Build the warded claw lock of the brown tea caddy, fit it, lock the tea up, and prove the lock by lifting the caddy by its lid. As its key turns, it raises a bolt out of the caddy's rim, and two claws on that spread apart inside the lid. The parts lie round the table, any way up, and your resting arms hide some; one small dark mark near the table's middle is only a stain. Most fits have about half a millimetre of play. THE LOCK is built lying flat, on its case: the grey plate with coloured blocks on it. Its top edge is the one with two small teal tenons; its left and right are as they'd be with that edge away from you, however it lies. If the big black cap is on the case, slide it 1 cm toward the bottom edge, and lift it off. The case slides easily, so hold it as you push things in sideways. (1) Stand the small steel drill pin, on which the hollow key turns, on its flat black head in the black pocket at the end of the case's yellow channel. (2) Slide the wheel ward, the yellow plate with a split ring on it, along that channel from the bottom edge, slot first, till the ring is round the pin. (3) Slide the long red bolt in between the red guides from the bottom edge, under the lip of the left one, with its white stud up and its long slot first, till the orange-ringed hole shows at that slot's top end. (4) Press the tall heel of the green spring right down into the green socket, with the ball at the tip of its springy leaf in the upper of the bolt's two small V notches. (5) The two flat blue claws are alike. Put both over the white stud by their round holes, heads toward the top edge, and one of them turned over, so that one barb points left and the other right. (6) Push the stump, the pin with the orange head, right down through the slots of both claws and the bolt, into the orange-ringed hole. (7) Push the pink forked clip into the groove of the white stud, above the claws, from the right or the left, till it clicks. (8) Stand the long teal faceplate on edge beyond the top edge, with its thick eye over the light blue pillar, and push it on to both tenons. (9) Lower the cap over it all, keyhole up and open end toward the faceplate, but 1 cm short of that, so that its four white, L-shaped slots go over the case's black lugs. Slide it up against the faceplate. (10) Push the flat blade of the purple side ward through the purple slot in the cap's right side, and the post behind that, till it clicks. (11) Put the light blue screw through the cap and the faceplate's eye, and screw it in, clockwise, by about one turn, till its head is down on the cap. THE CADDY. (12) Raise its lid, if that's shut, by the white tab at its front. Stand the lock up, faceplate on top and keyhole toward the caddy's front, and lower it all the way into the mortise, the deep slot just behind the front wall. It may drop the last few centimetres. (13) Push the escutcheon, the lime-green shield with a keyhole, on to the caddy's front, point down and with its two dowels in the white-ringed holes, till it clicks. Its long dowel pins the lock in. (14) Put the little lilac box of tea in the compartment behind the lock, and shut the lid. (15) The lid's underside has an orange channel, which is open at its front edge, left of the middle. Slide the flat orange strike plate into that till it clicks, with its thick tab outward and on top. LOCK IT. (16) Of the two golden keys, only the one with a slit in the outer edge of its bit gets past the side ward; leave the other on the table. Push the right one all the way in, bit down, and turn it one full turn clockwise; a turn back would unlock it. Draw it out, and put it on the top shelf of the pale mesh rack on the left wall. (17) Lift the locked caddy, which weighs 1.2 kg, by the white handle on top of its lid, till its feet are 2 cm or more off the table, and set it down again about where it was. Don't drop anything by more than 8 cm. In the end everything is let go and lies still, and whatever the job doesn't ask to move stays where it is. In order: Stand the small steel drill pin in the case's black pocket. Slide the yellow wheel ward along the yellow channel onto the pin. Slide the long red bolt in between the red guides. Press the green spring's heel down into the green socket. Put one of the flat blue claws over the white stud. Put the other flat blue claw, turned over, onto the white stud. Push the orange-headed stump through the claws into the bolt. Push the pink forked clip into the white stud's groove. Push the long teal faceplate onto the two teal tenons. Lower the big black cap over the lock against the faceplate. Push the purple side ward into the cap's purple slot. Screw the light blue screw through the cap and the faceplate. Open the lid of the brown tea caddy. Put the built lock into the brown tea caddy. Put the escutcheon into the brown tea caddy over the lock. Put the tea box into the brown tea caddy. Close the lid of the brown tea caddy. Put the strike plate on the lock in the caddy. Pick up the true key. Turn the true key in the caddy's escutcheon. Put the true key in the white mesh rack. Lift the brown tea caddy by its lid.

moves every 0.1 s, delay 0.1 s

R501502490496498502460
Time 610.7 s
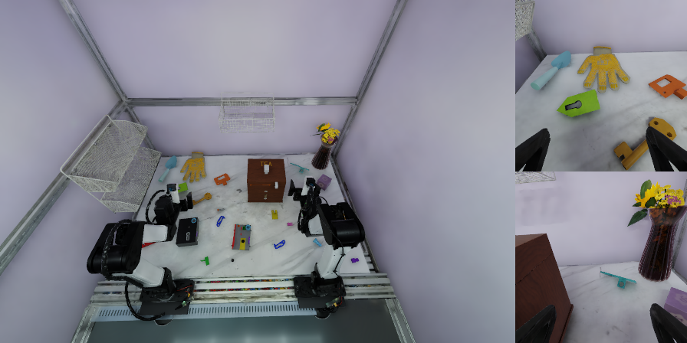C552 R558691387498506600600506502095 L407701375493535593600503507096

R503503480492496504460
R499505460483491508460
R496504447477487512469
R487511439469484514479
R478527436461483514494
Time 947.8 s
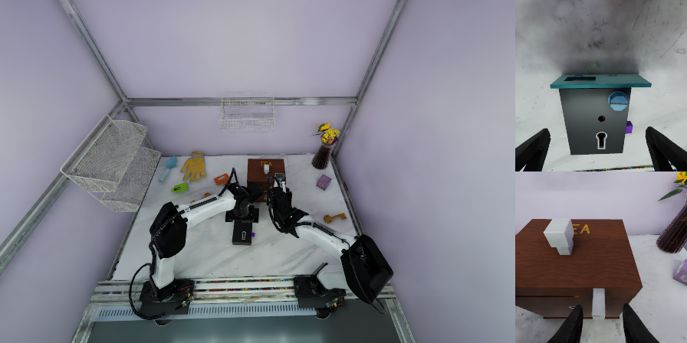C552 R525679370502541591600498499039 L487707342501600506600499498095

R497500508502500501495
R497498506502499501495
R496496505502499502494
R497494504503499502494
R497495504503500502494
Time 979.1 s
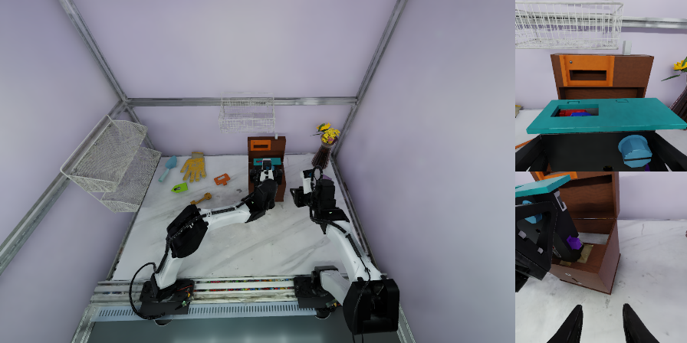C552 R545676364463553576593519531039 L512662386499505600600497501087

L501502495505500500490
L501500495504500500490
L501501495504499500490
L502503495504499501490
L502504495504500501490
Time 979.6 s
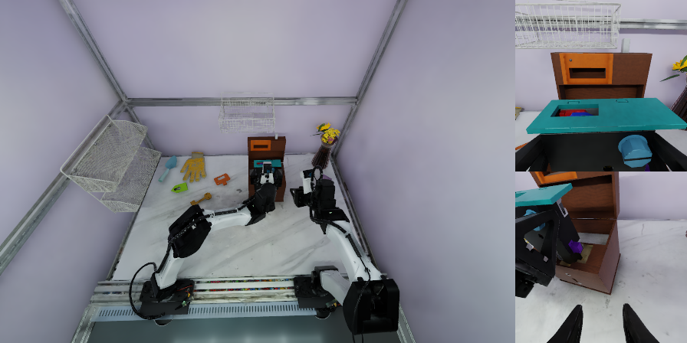C552 R545676364463553576593519531039 L512663385499501600600498501087

L502504495504500500490
L502504494504500500490
L502505494504500501490
L502505494504500501490
L502505494503500501490
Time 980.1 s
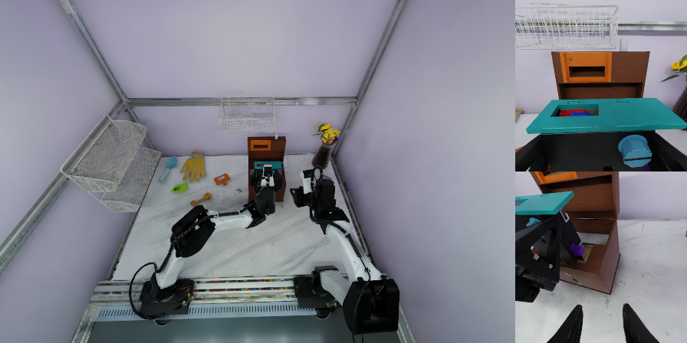C552 R545676364463553576593519531039 L512665384499497600600499501087

L502505495503500501490
L502506495
L502507496
L502507496
L502507497
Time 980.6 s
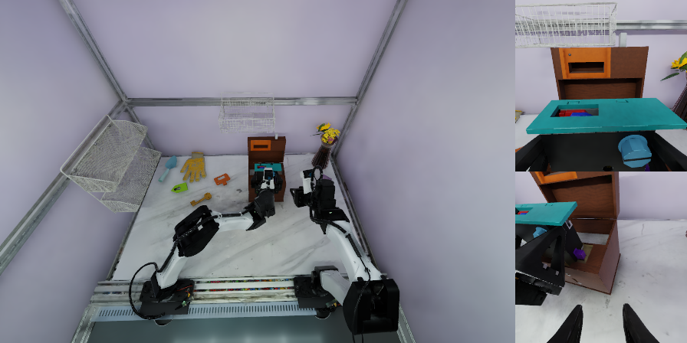C552 R545676364463553576593519531039 L513668383499495600600500501087

L502509497
L502511497
L502511497
L502511497
L502509497
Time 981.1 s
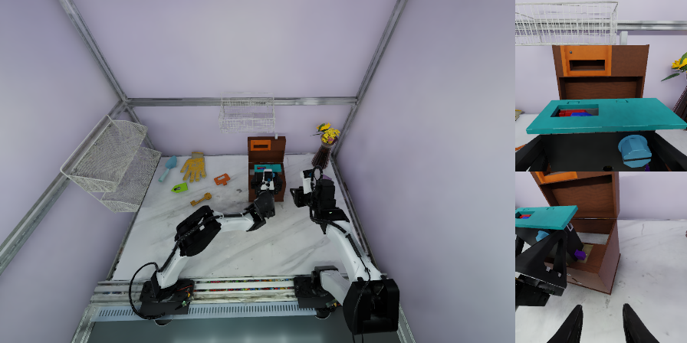C552 R545676364463553576593519531039 L513669383499493600600499501087

L502508498
L502507498
L502506498
L502506498
L502505498
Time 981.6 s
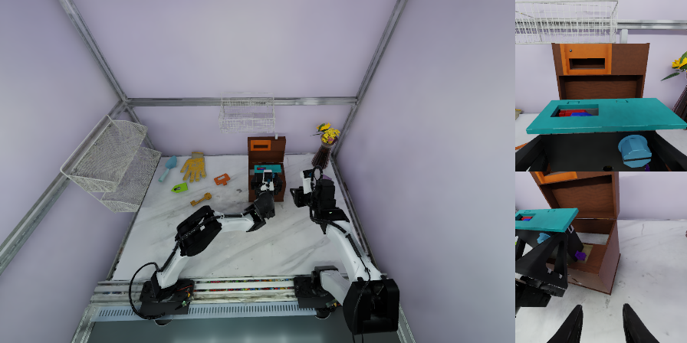C552 R545676364463553576593519531039 L512670383499493600600499501087

L502504498
L502501498
L501499498
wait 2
L499502500
L499505500
L500509500
L500513500
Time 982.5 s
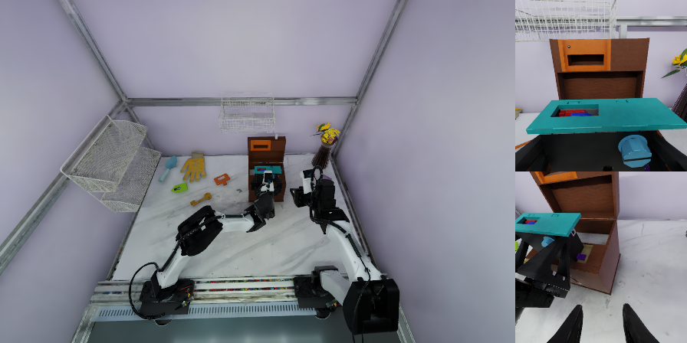C552 R545676364463553576593519531039 L513672383499494600600500501087

L500516501
L499518501
L500516501
L501514501
L501509500
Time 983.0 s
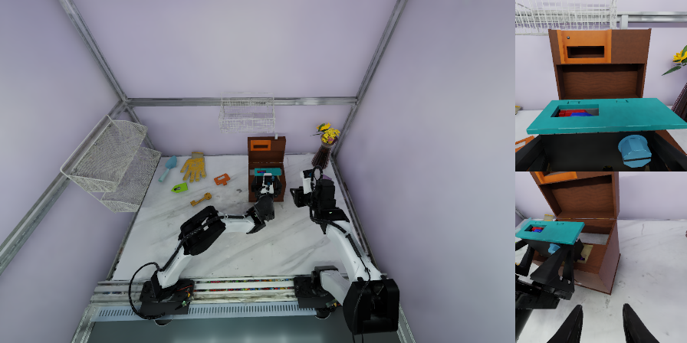C552 R545676364463553576593519531039 L513675383499493600600499501087

L501507500
L501507501499500500514
L500507501499500501509
L501506501499500501509
L501503500
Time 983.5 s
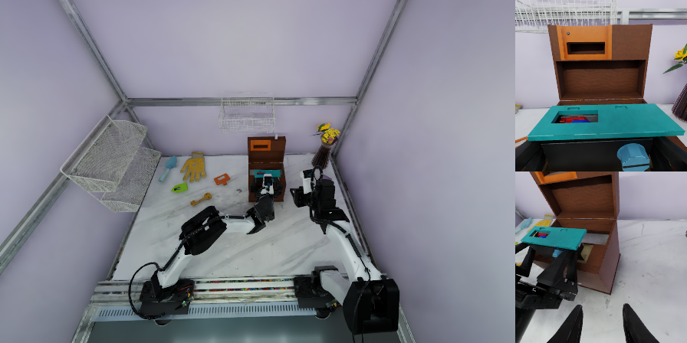C552 R545676364463553576593519531039 L512677383498494600600500502095

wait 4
L501500496
L501501492
L500502489
L500503485
L500503484
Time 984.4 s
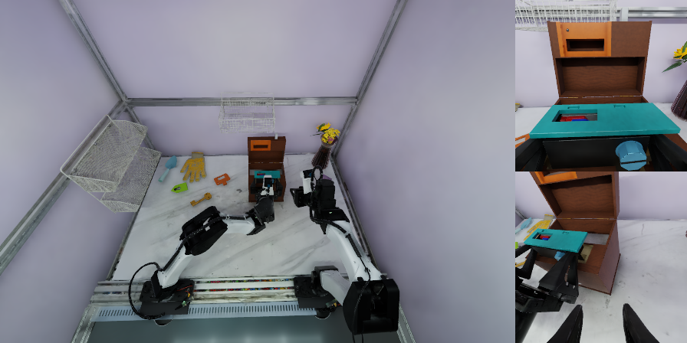C552 R545676364463553576593519531039 L513678381499494600600500501095

L499502483
L498499481
L497496479
L496493480
L495490482
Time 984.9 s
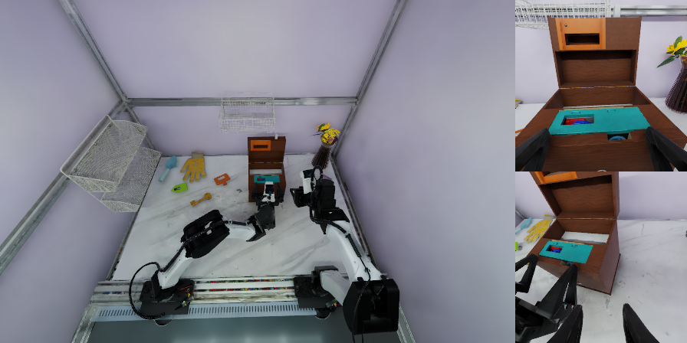C552 R545676364463553576593519531039 L514681375501494600600501499095

L494486486
L493482488501498498500
L493480488502498497500
L493480488502498497500
L494481488501498497500
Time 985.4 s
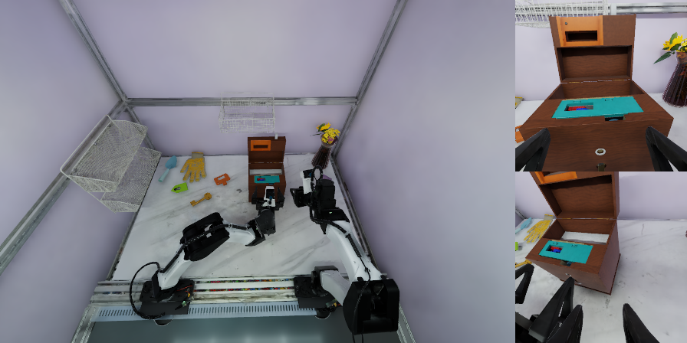C552 R545676364463553576593519531039 L514682371501495600600502499095

L494483490501498498500
L494483493501498498500
L494484496501498498500
L494485497
L494485497
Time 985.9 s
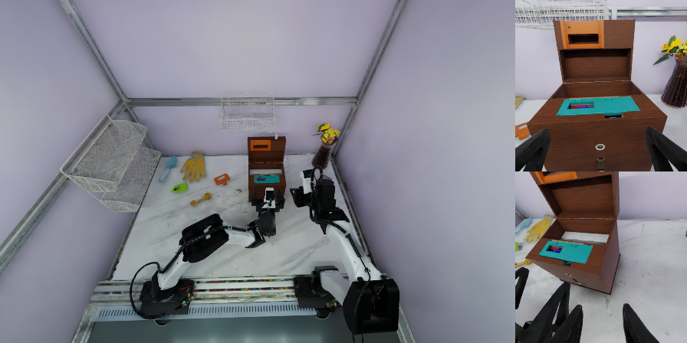C552 R545676364463553576593519531039 L514681368501495600600501500095

L494485497
L495487498
L498492498
hold
L500503499
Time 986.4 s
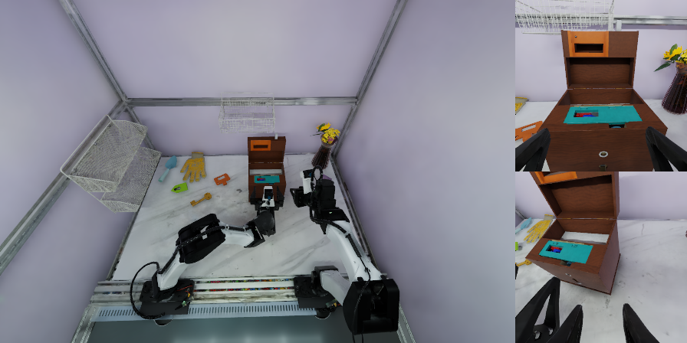C552 R545676364463553576593519531039 L513677368499493600600498501095

L500503500
L500503501
L500502501
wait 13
L497501494
L493501488
